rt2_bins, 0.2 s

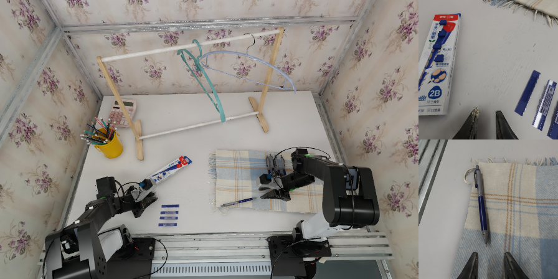R 186 -195 51, -8 74 -67, 100 8 -4, 29. L 184 229 32, 42 -65 -63, -84 -55 1, 21. Camera -129 -7 923, 54 1 -84, -1 -100 -2

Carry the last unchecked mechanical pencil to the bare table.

0 128 129 128 129 128 132 173 128 128 128 128 128 128 195
